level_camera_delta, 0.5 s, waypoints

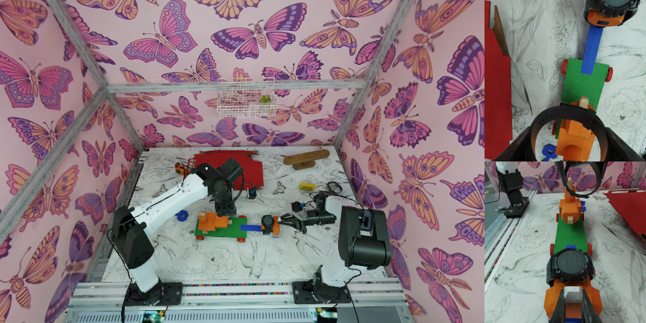R 145 782 339, -95 31 4, 5 0 100, 15. L -54 724 373, 20 97 11, 10 9 -99, 69. Camera 906, -1 77 63, 100 1 0

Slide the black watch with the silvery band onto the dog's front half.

R500500500500500500499 L531581474489517521459
